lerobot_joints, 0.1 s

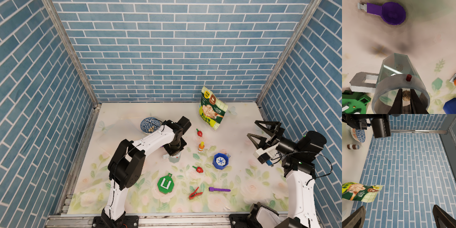R joints -31 56 44 6 -82 -99, 279 -276 333, 63 78 -2, -2 3 100, 91. L joints -40 117 94 -59 1 -74, 320 29 73, 10 -10 -99, 55 -82 13, 12. Camera -112 71 916, 63 -2 -77, -2 -100 1
{"right_j1.pos": -31.0, "right_j2.pos": 56.3, "right_j3.pos": 43.7, "right_j4.pos": 5.9, "right_j5.pos": -82.0, "right_j6.pos": -99.1, "right_grip.pos": 100, "left_j1.pos": -40.4, "left_j2.pos": 117.3, "left_j3.pos": 93.9, "left_j4.pos": -58.8, "left_j5.pos": 0.6, "left_j6.pos": -74.3, "left_grip.pos": 13}

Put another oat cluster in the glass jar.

{"right_j1.pos": -31.0, "right_j2.pos": 56.3, "right_j3.pos": 43.7, "right_j4.pos": 5.9, "right_j5.pos": -82.0, "right_j6.pos": -99.1, "right_grip.pos": 100, "left_j1.pos": -40.3, "left_j2.pos": 115.5, "left_j3.pos": 93.5, "left_j4.pos": -59.0, "left_j5.pos": -0.1, "left_j6.pos": -75.0, "left_grip.pos": 11}
